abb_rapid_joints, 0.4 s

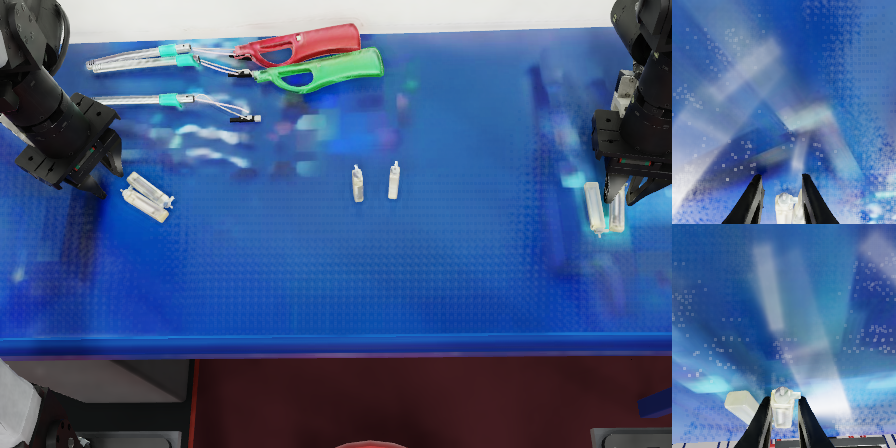R joints 6 115 76 -67 -4 15, 287 -266 14, -29 4 -96, -16 -99 1, 21. L joints 4 111 72 -57 8 -54, 318 310 14, -10 -14 -98, 85 -53 -1, 29. Camera -32 15 702, 39 4 -92, 0 -100 -5
T_ROB_R: MoveAbsJ [6.3,114.6,75.7,-67.4,-4.2,14.8], vmax, fine, tool0;
T_ROB_R: g_MoveTo 20.8;
T_ROB_L: MoveAbsJ [4.2,111.1,72.2,-57.4,7.8,-53.5], vmax, fine, tool0;
T_ROB_L: g_MoveTo 29.0;

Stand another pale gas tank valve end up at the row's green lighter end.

T_ROB_R: MoveAbsJ [6.2,114.8,75.6,-66.9,-4.3,14.7], vmax, fine, tool0;
T_ROB_R: g_MoveTo 19.9;
T_ROB_L: MoveAbsJ [0.1,107.2,68.3,-56.3,8.2,-58.2], vmax, fine, tool0;
T_ROB_L: g_MoveTo 29.1;
